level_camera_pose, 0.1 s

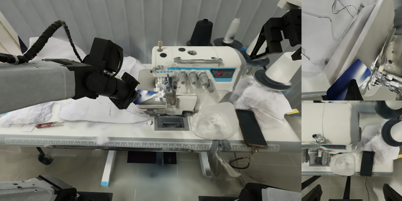R 281 161 275, 0 88 47, 100 1 -2, 93. L -50 343 330, 46 75 48, 58 -66 47, 0. Camera 468, -1 75 66, 100 2 0
R570540319500588547600501498093 L488586333546575548558434547000

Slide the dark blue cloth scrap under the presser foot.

L489587329546575547559435548000
